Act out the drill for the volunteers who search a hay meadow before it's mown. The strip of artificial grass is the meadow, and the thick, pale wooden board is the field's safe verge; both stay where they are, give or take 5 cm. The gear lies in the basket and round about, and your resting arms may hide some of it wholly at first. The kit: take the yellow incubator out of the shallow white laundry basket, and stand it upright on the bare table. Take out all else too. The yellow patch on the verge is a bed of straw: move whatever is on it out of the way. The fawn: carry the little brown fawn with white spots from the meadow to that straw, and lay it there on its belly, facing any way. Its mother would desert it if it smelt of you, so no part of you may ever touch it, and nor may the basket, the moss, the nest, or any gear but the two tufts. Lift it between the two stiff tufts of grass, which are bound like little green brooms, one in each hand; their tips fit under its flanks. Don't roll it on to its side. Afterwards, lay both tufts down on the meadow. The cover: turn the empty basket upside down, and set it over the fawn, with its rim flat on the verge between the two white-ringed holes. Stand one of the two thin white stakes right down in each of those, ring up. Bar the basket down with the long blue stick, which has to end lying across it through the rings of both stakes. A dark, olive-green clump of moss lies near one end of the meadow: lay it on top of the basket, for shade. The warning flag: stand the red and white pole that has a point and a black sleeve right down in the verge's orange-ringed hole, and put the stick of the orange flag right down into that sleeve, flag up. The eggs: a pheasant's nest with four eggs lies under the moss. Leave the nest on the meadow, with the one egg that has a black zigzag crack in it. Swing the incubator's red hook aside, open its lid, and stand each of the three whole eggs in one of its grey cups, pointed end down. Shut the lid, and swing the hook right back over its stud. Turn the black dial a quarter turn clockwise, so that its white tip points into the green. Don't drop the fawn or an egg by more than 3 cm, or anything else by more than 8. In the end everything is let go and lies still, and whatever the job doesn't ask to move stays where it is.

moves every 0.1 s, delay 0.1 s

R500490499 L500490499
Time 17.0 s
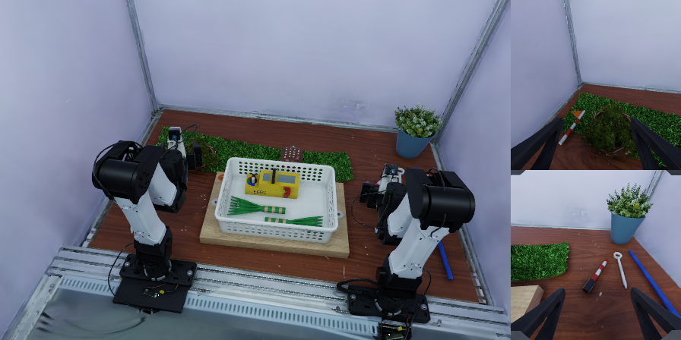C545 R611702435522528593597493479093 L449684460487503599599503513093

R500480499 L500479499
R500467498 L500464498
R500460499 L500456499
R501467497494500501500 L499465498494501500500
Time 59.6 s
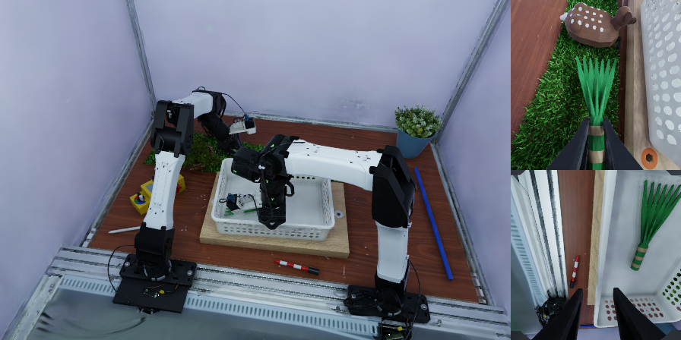C545 R521690389503600507504493600044 L499709476561578489500486401020

R502479500502504504500 L504501506
R502479500502503504500 L504500506
R501481499502502504500 L504500506
R502485498502501503500 L503499506
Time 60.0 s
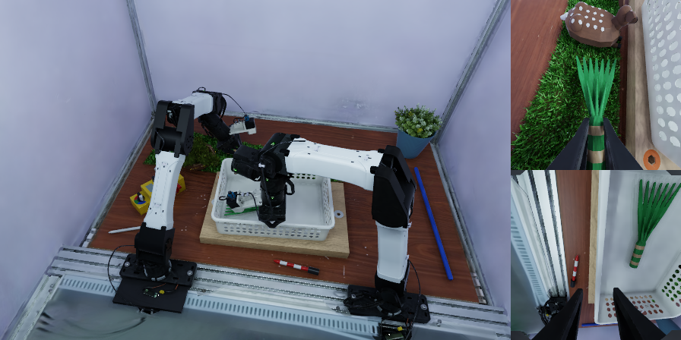C545 R521688389503600507506493600044 L499710476561578489500486401020

R502488499502501503500 L502497505
R501490500501501503500 L501497503
R499495501 L500498501
R498499500
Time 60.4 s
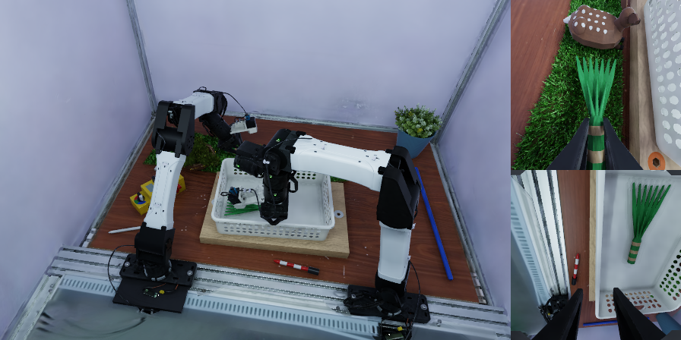C545 R522685389501600509507491599044 L500710477561578490499488401020

R499502500
R499502500
R499502500
R499502500
R499502500
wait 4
R500511502
R500520503
R501528504
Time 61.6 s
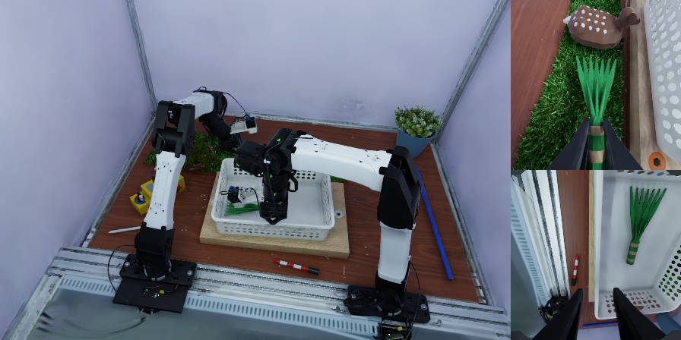C545 R522687389501600509507491599044 L500710477561578490499488401020

R500527505
R498523506
R497518506
R497516505
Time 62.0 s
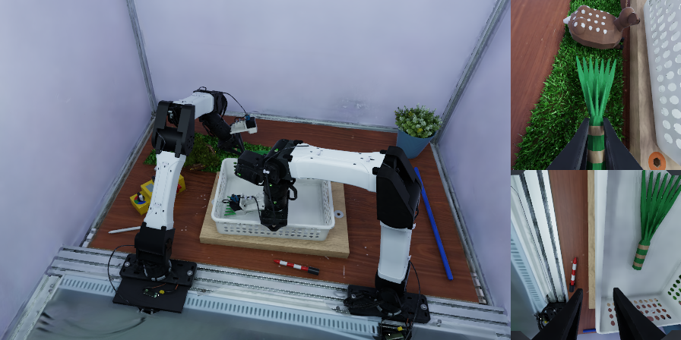C545 R522694390501600509508491599044 L500710477561578490499488401020

R498514504
R499514503
R500514503
R501512502500499498500
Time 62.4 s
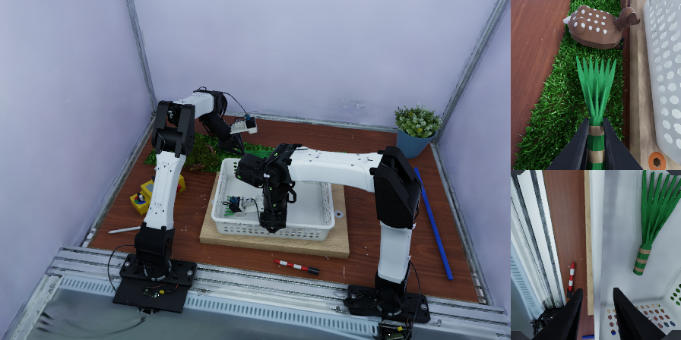C545 R522697391499600509509491599044 L500710477561578490499488401020

R501513502
R501514502
R502515501
R502513500
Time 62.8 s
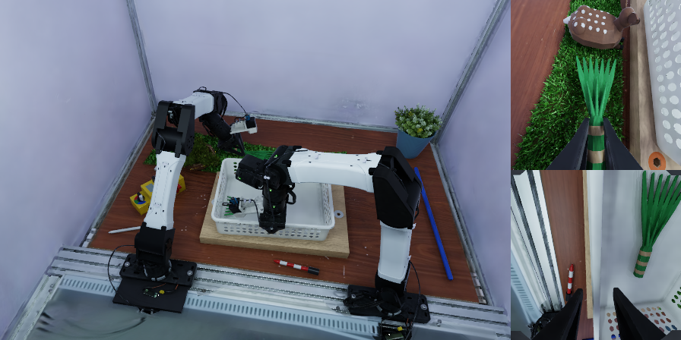C545 R521698391499599510509490599044 L500710477561578490499488401020

R502511500
R502510500
R503510500499499497500
R503510500499499497500
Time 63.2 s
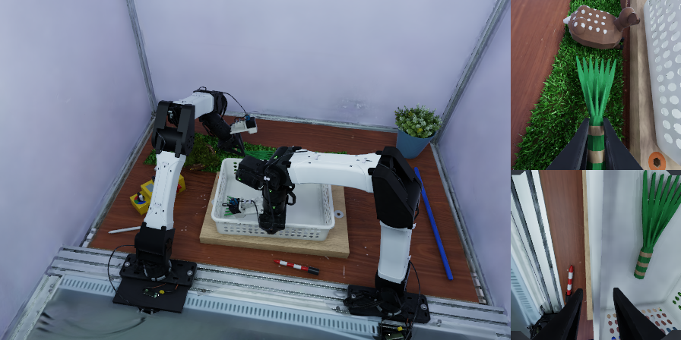C545 R521699391499599510509490599044 L500710477561578490499488401020

R503509500499499497500
R502505500
R501502501
hold
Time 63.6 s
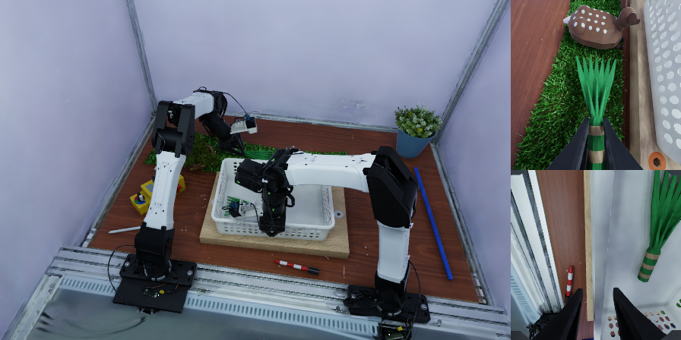C545 R522701391501600509508491599044 L500710477561578490499488401020

hold
R501500501500500500460
R501500500500500500460
R500500500500500500477
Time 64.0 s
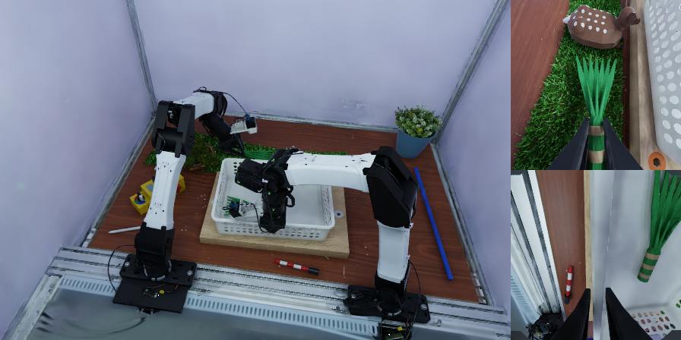C545 R522701391501600509507491599007 L500710477561578490499488401020

R500499500500500500494
R500499500500500500494
R500499500500500500494
R500490497
R501481494
R502468491
R503456487
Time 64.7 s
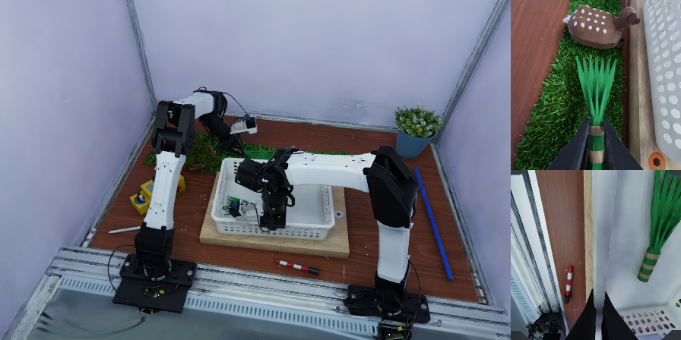C545 R522700391501600508507492599007 L500710477561578490499488401020

R513451487500505500494
R521448489501508502494
R536449492502515503494
R547449494503519503494
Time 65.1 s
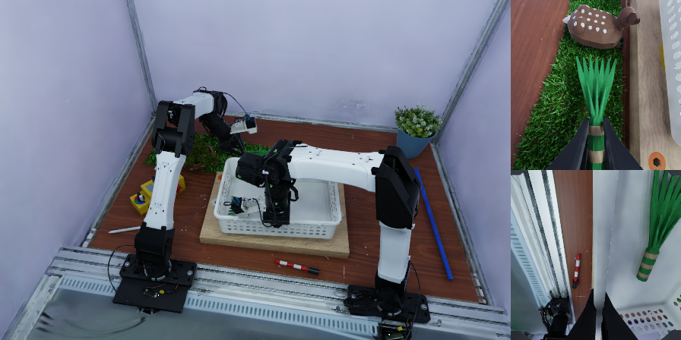C545 R527691387505600504510495599007 L500710477561578490499488401020

R551454501504524503494
R553463503504526502494
R548475507502528500494
R543482511502530499494
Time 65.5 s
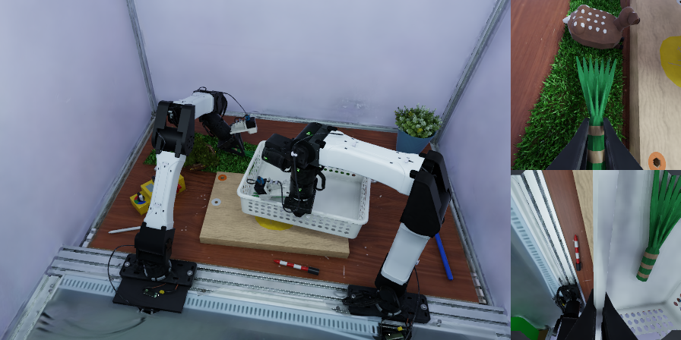C545 R542680388504600504534495594007 L500710477561578490499488401020

R537487516502532500494
R534489519503533500494
R532489520504534501494
R531489520504534501494
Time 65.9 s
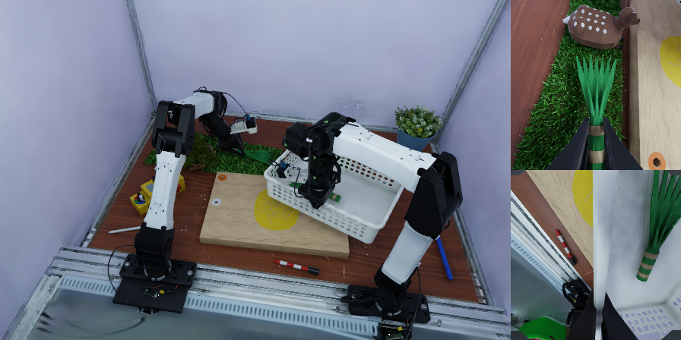C545 R552679395506600501563495578007 L500710477562578490499488401020

R532491520504535500494
R533493519504535499494
R535498519504535499494
R537502519504535499494
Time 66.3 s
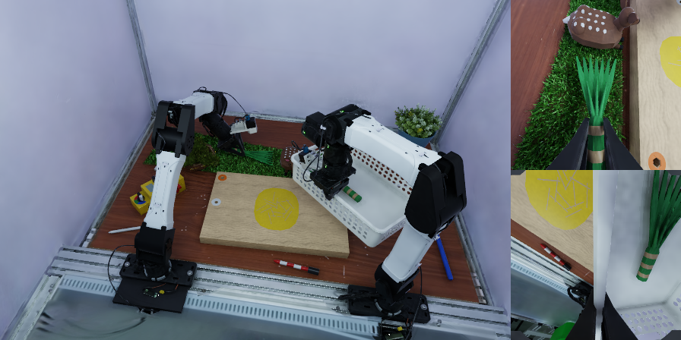C545 R562679402506600500586495551007 L500710477562578490499488401020

R540509519503535498494
R540512520504534498494
R539515520504533498494
R539517521504532498494
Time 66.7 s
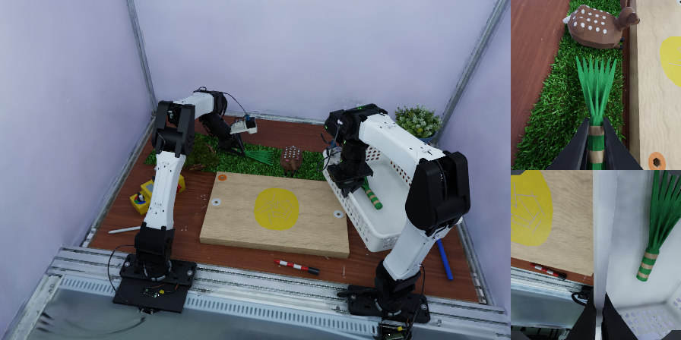C545 R576685407507600496598494518007 L500710477562578490499488401020

R530520517504526498494
R521522513504520498494
R512523508504512498494
R507523507504509498494
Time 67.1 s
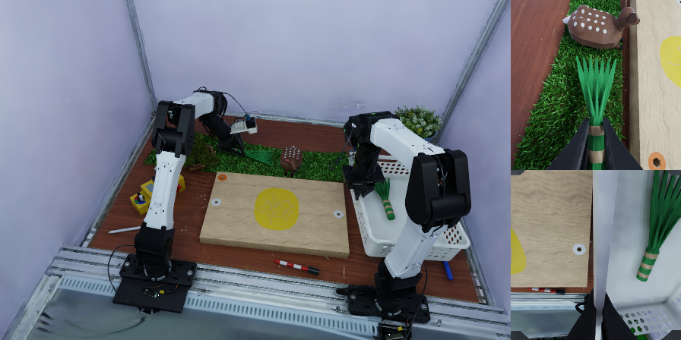C545 R584693410506600494600493496007 L500710477562578490499488401020

R506521507504507498494
R505518507504506498494
R504509507504505498494
R503502506504503498494
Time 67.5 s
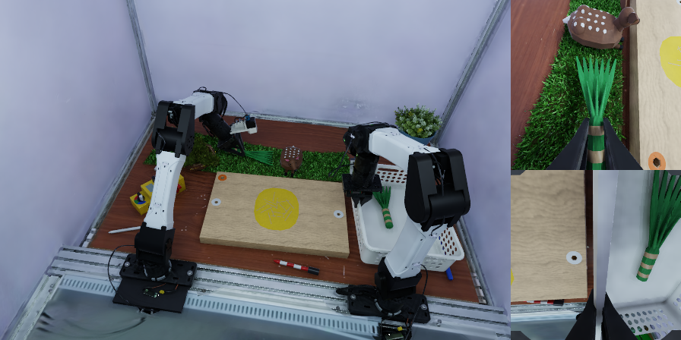C545 R585701410506600495599493492007 L500710477562578490499488401020

R503497505503503498494
R503496503503503498494
R504496501502502497494
R504496501501502497494
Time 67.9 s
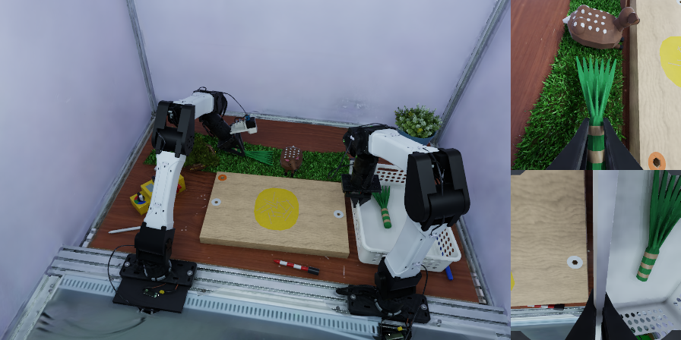C545 R585701412506600497599494491007 L500710477562578490499488401020

R504496501501502497494
R504496501501501498494
R504496500
R503496500
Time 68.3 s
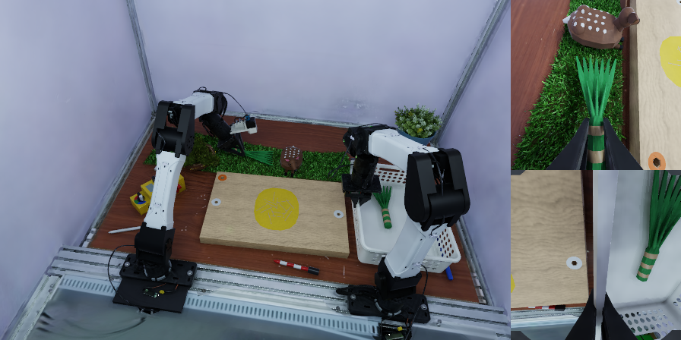C545 R585701412507600497599493489007 L500710477562578490499488401020

R502496500
R501496500
R501496501
R500497501
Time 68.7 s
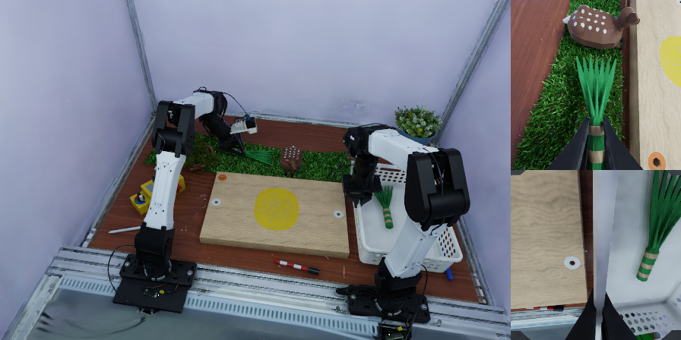C545 R586701411508600496599492489007 L500710477562578490499488401020

R500497502
R499498502
R499498501
R499498501
hold
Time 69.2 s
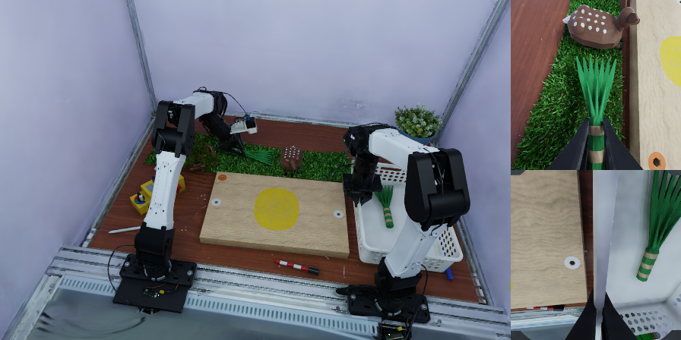C545 R586700412508600497599492489007 L500710477562578490499488401020

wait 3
R500506499500500499494
R500511498500499498494
R501516498
R502519497500500497494
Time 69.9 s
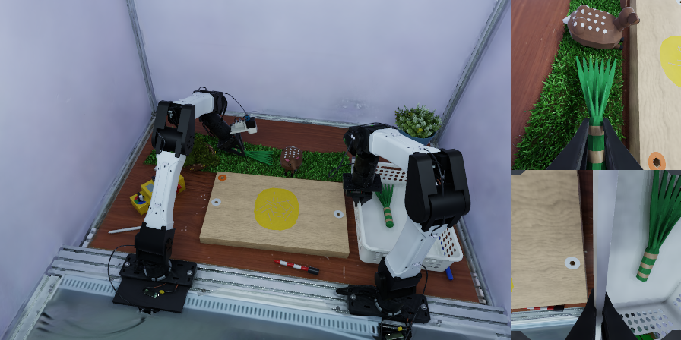C545 R586701412508600498599491489007 L500710477562578490499488401020

R501519497500499497494
R500515499
R500514500
R500515500
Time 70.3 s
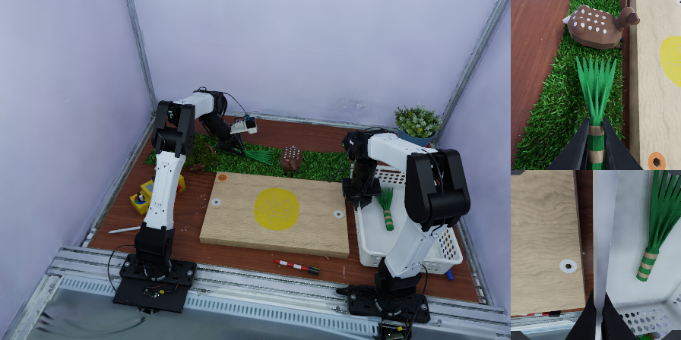C545 R586704411510599498599490490007 L500710477562578490499488401020

R500515498
R500515497
R500515498
R500514498
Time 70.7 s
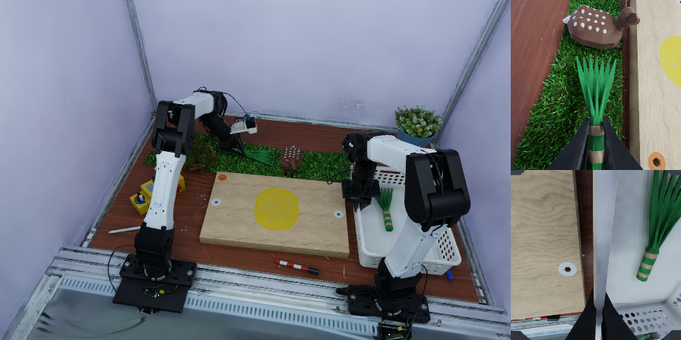C545 R586705411510599499599490490007 L500710477562578490499488401020

R500512498
R500511498
R500511497
R500511497
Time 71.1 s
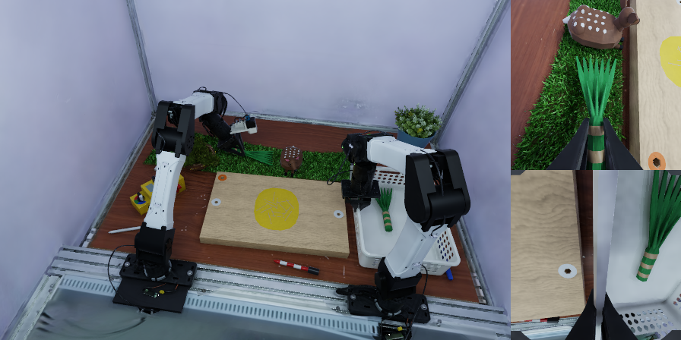C545 R586706412510600500599490490007 L500710477562578490499488401020

R500511497498500498494
R500509497
R500507498
R500505499
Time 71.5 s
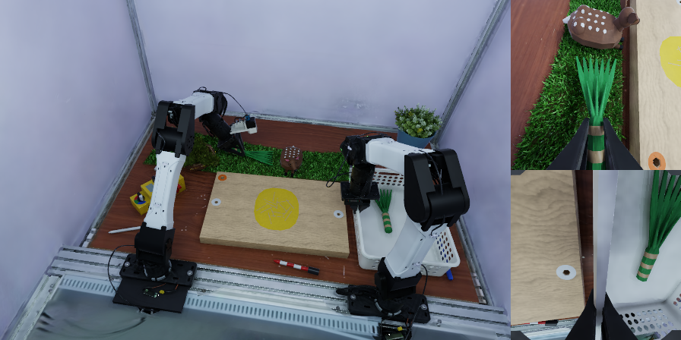C545 R586708411511599499599489490007 L500710477562578490499488401020

R500502499
hold
hold
hold
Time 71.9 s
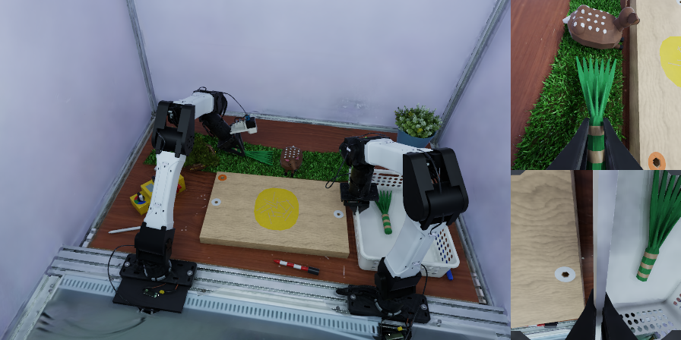C545 R586709411512599498599488490007 L500710477562578490499488401020

hold
R500500499499500500534
R500500499499500500534
R499500499499500501524
R496500499499500503500
R496500499499500503500
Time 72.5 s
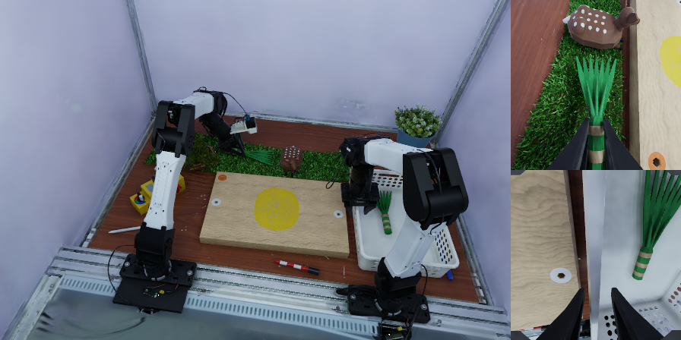C545 R587708411514599498598485490039 L500710477562578490499488401020

R496501500499500503500
R494491500499500503500
R494481501
R495465501501500502500
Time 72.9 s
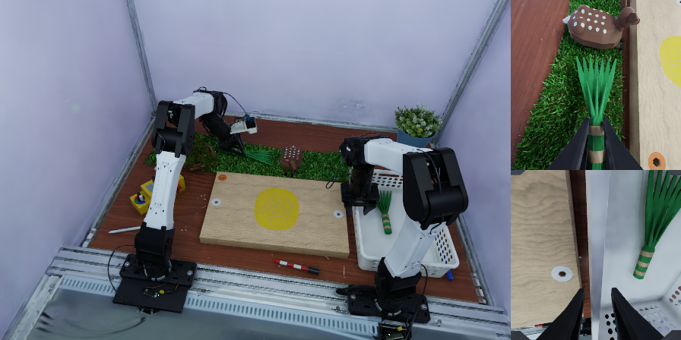C545 R587707411513599497599487490039 L500710477562578490499488401020

R496455500502500501500
R512451495511497498500
R527449491519495495500
R544470489528493491500
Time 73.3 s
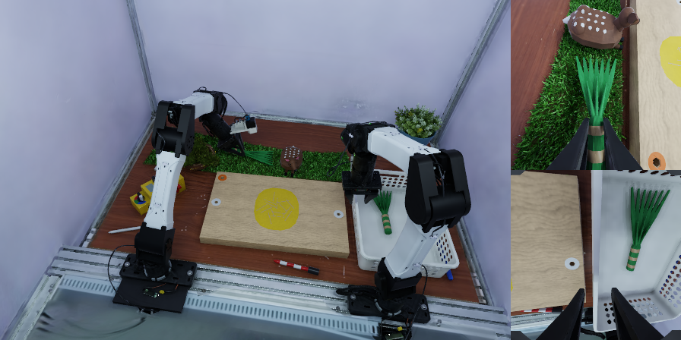C545 R587693412512599507599488490039 L500710477562578490499488401020

R555494491532491488500
R551525498529491487500
R541536511528490488500
R527530523525490490500
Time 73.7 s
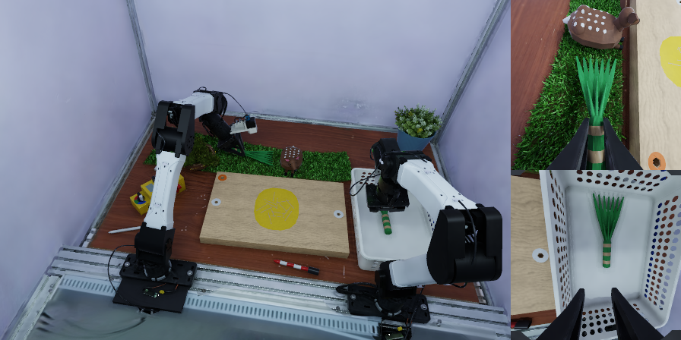C545 R603699402520594529598482490039 L500710477562578490499488401020

R519520527523491492500
R511502529520493494500
R507492526516495495500
R503488522513497497500
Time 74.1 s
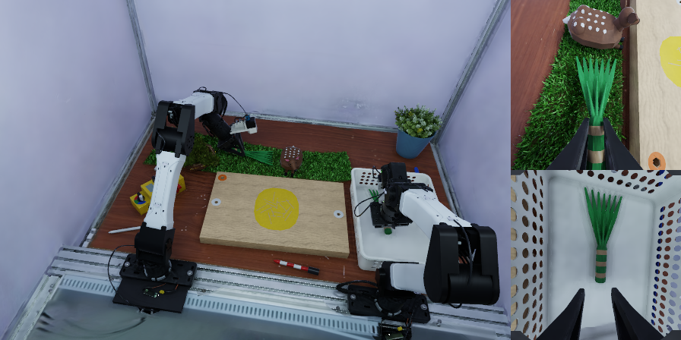C545 R607707404523589540597478494039 L500710477562578490499488401020

R503490516510498498500
R503492512508499498500
R502493509506499498500
R502494507505499499500
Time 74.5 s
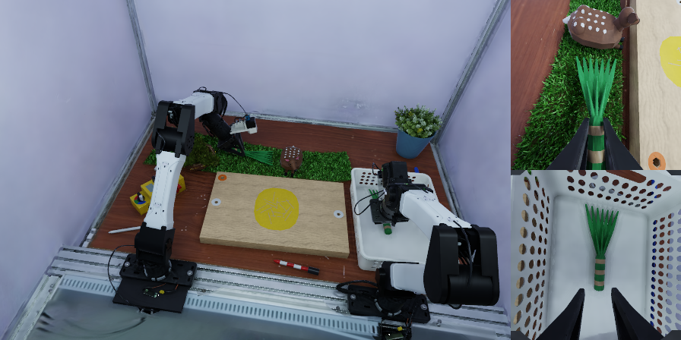C545 R607706407523586546597477494039 L500710477562578490499488401020

R502496505503500499500
R502499502
hold
hold
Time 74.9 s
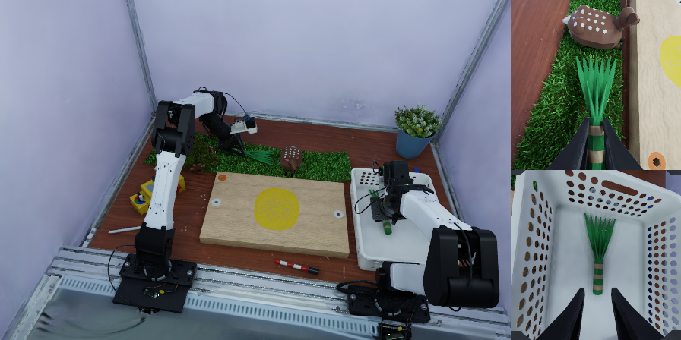C545 R608705409523584548597477494039 L500710477562578490499488401020

hold
hold
R503509502
R506517505500502500500
R508525508
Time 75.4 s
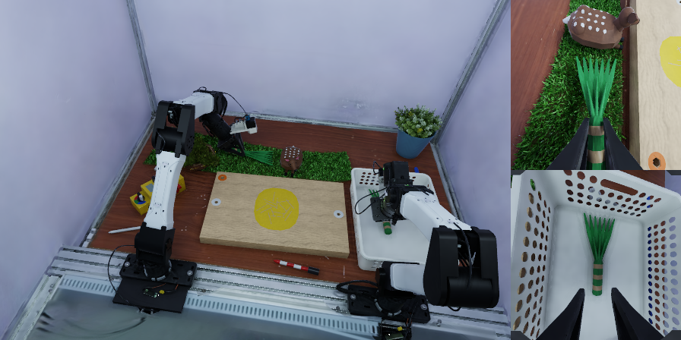C545 R609707409524584548597476493039 L500710477562578490499488401020

R507525510500502500500
R506519513
R503511513504500500500
R503508512504500500500
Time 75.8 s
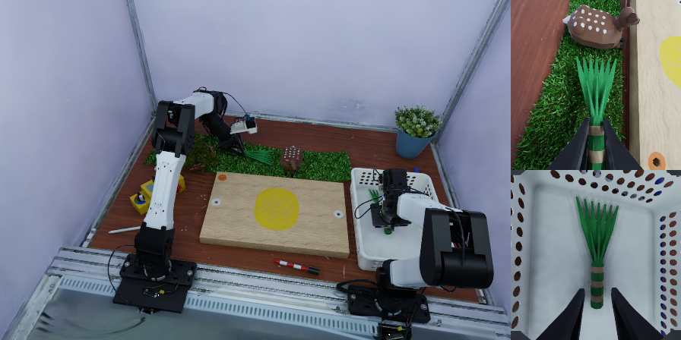C545 R611715410526585545597476491039 L500710477562578490499488401020

R502508510
R502509508
R501509507
R500507505
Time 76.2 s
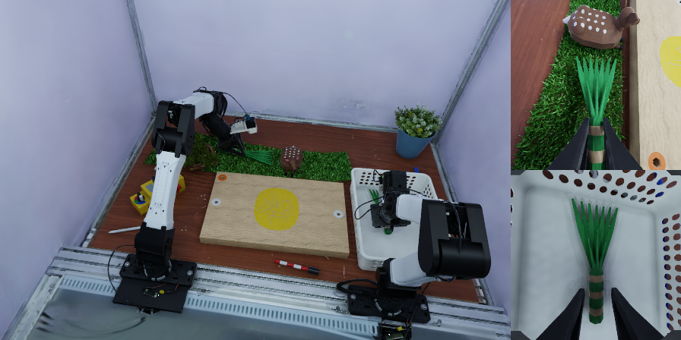C545 R612717412527584547596475490039 L500710477562578490499488401020

R500507505
R500508504
R500509503
R498507503
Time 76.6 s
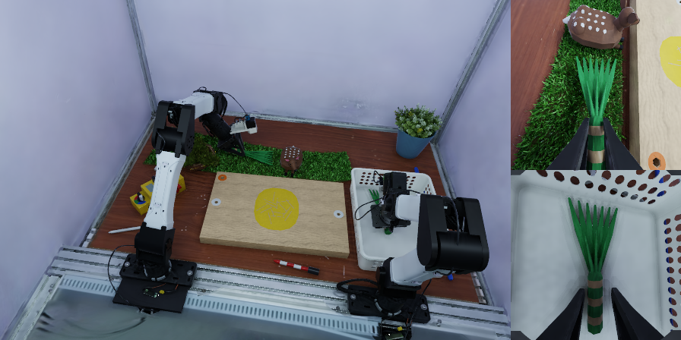C545 R613719413527584547596475489039 L500710477562578490499488401020

R497504503
R497503502
R496503501
R496504500
